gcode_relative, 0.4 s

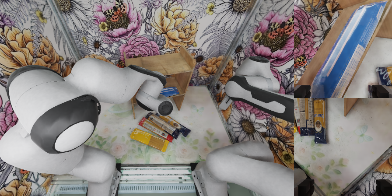R 309 -394 319, 0 0 -100, 74 -67 0, 78. L 396 -6 255, 76 7 -65, -48 -62 -62, 77. Camera -131 58 881, 65 -1 -76, -1 -100 0

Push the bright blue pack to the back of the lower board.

T1 G91 G1 X0.0 Y0.0 Z0.0 A0.0 B0.0 C0.0 S77.7
T2 G91 G1 X1.7 Y-18.1 Z-7.4 A-22.0 B-9.3 C17.0 S77.9
